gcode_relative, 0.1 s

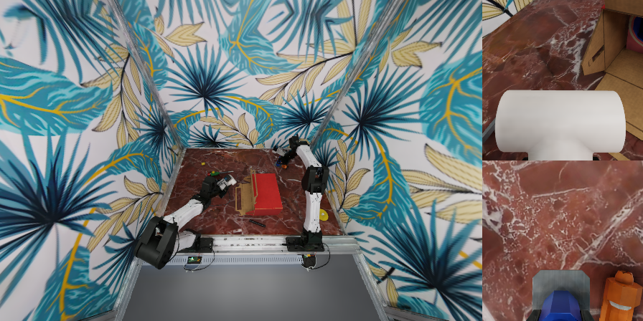R 520 -242 96, 21 37 -91, 82 -56 -4, 25. L 316 132 131, 67 -56 -49, -72 -65 -24, 35. Camera -105 62 890, 63 -2 -78, -1 -100 2

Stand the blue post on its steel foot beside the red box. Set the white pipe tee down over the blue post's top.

T1 G91 G1 X-2.7 Y14.5 Z-0.8 A-0.1 B0.1 C2.3 S0.0
T2 G91 G1 X8.2 Y-3.2 Z7.7 A-1.4 B-2.1 C0.7 S0.0
